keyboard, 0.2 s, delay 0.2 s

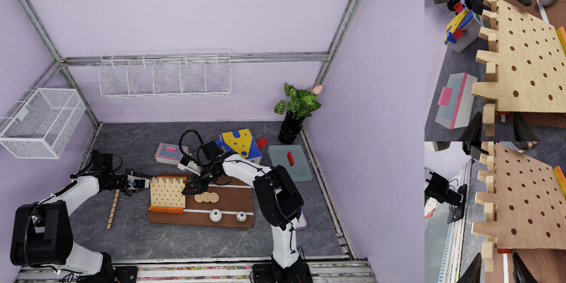R -110 771 392, -81 50 -30, 5 57 82, 35. L -257 771 432, 79 52 31, -4 55 -83, 34. Camera 881, -1 77 64, 100 1 0

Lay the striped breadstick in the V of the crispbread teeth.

R> d9 r22 w3 L> a14 r6 s3
